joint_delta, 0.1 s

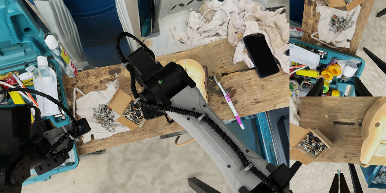R joints 25 115 101 -78 0 20, 343 -90 116, -1 0 -100, 9 -100 0, 3. L joints -10 88 81 -69 7 64, 310 172 175, 22 -16 -96, -95 -27 -17, 50. Camera 245 -28 818, 19 -4 -98, -22 -98 0

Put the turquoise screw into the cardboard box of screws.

R544549553498495589497 L500500500500500500501
